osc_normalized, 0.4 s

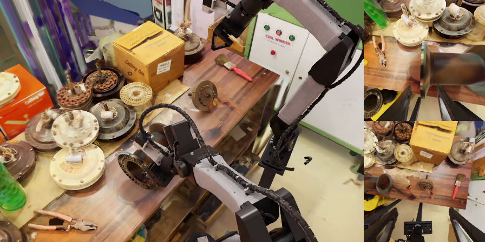R 275 -279 325, 48 -1 -88, -1 -100 1, 93. L 292 116 129, 70 0 -72, -4 -100 -4, 48. Camera -11 487 879, 31 -57 -76, -87 -48 0

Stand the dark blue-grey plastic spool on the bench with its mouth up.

[0.000, 0.000, 0.000, 0.000, 0.000, 0.000, -1.00, 0.004, -0.002, -0.001, 0.000, 0.000, 0.000, -0.01]
